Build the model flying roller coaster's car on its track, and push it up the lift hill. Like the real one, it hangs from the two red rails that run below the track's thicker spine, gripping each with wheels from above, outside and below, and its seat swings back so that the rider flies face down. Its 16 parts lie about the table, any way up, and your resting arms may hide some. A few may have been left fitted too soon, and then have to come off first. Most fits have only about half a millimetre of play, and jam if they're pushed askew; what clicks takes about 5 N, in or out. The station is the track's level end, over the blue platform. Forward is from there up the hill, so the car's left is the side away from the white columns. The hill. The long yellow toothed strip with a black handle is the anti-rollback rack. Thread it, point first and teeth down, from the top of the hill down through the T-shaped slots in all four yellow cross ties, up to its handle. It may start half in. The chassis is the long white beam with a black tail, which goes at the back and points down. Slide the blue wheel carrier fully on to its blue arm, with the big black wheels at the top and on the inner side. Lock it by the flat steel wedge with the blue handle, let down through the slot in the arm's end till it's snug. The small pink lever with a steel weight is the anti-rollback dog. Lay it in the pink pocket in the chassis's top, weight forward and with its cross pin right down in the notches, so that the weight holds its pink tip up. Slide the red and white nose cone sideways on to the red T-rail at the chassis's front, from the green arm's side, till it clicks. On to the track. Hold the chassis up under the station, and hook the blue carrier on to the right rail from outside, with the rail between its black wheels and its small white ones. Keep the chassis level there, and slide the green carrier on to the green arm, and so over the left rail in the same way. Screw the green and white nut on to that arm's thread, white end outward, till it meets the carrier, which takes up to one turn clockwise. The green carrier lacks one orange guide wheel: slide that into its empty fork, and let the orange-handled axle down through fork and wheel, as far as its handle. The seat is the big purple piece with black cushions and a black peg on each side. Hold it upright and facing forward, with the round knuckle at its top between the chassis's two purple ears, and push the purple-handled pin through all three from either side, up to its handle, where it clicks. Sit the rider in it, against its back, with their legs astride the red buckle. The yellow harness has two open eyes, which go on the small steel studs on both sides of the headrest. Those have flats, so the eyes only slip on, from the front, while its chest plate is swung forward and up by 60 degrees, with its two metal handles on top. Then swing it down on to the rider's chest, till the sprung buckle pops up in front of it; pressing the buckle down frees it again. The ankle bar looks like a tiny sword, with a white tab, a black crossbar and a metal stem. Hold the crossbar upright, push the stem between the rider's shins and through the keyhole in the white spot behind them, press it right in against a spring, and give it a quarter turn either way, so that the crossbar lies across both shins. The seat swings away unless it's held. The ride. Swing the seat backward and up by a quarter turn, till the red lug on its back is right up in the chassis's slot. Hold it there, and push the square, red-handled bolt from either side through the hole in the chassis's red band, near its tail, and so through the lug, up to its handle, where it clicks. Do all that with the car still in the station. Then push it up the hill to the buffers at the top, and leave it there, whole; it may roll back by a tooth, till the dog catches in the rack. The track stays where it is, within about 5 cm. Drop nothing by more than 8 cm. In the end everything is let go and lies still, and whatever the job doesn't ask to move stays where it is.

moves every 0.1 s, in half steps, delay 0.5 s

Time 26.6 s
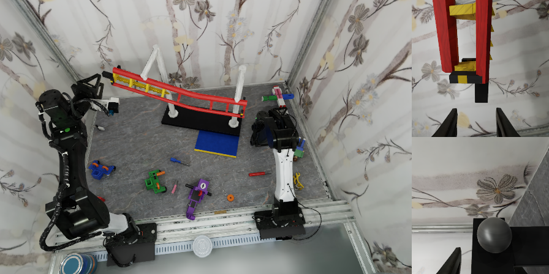C560 R596725413583501556499600499044 L402639388531504595475597505042

R508506503 L500506500
R508506503 L500506500
R508506503 L500506500
R508506503 L500506500
R508506503 L500504500
R506504503
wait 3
R500500500500498500465
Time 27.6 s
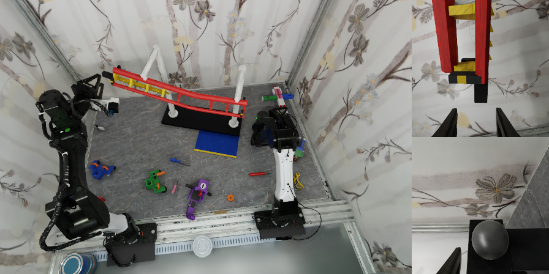C560 R596725414582502557499600499044 L402639388531504595475597504042

R500500500500498500465
R500498500500500500482
R500500498498500500489
R500502498498500500489
R500502498498500500489
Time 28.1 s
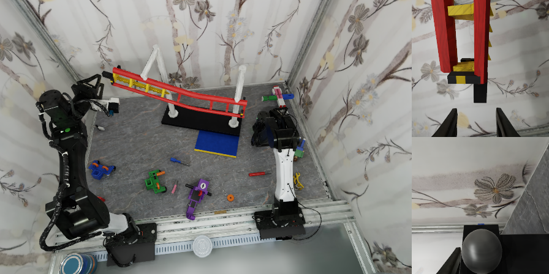C560 R597726414582502557498600499026 L402639388531504595475597504042

R500484498
R500466498
R500450498
R500432498
R498438496
R500444496
R500450496508500499490
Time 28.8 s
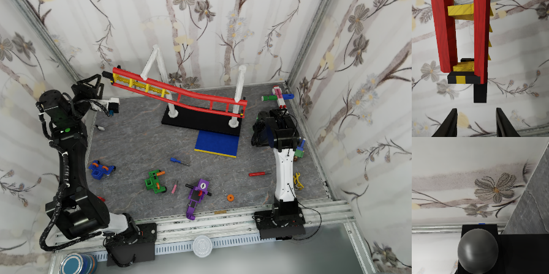C560 R597726414582502557498600500020 L402639388531504595475597504042

R500454496510500499490
R500450496512500499490
R500450496512500499490
R500450496512500499490
R500450496512500499490
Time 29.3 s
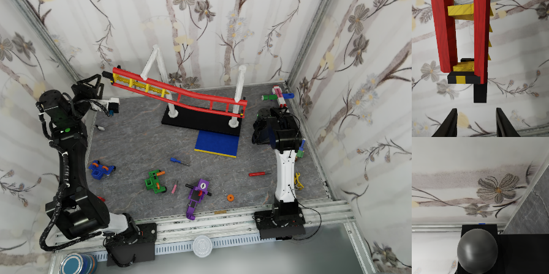C560 R597724414582505557498600494020 L402639388531504595475597504042

R500450496512500499490
R500452498512500499490
R500460500512500501490
R500474500510502501490
R500488500
R500494500
R500494500
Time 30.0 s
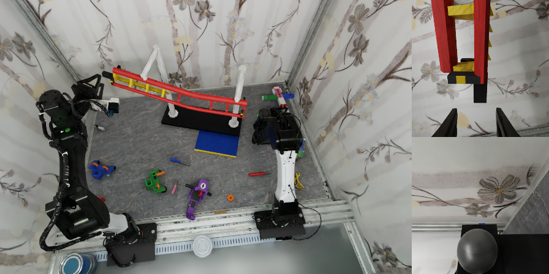C560 R597721414582504558499600495020 L402639388531504595475597504042

R500494500
R500494500
R500494500
R500494500
R498494500
R500496500
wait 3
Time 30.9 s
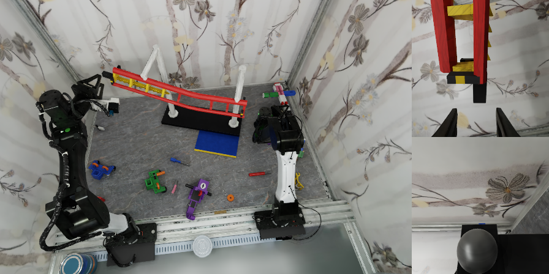C560 R597718414582502558499600497020 L402639388531504595475597504042

hold
R486492475500494500490 L514504475498502496500
R472484449500488500490 L531508448497502490500
R462478428500484500490 L543510425497502488500
R452464430504480500490 L555502419499504486500
R443460435506476501490 L561502425499506486500
R443464435504476500490 L562512433497508484500
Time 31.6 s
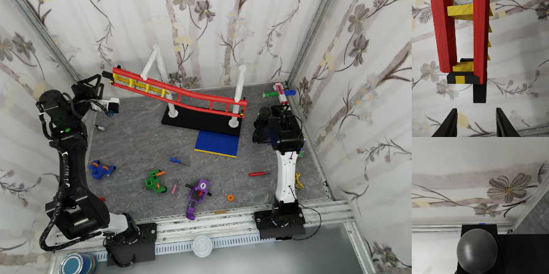C560 R597718413581502558499600498020 L402640387531504595476597504042

R461478458502482500490 L546516460497506488500
R461480458502482500490 L545522464495506488500
R458484452500480498490 L551524462495506488500
R447484435496476498490 L566532452493508485500
R458482458498480498490 L550516462497506490500
